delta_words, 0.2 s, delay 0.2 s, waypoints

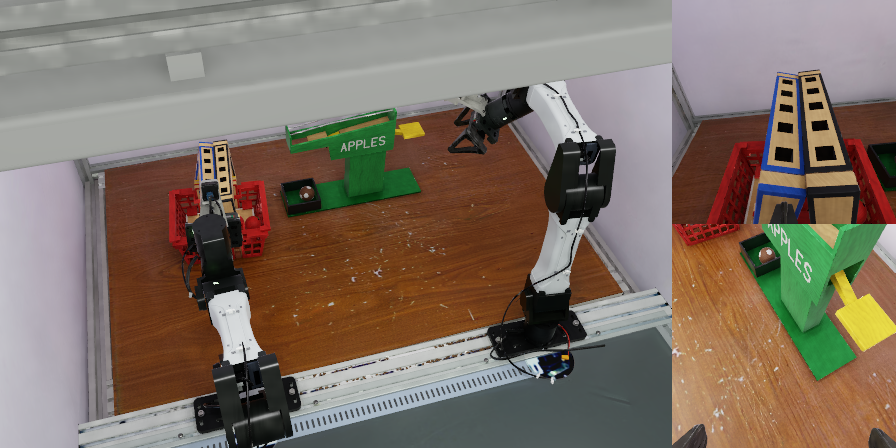R 277 909 1091, -68 71 19, 26 -1 96, 90. L -234 927 880, -21 13 97, 98 5 20, 0. Camera 1164, 1 74 67, 100 -1 0

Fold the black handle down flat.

R right 0 tipaway 0 open 1 L right 1 down 44 away 8 tipnear 7 tipright 3
